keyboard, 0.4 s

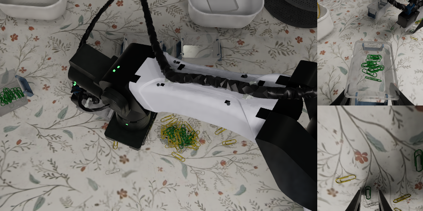R -14 691 211, 0 100 0, 37 0 93, 25. L -275 628 235, 69 58 43, 54 -1 -84, 56. Camera 704, 4 93 36, 100 -5 0

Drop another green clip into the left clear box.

R> d2 s1 L> x41
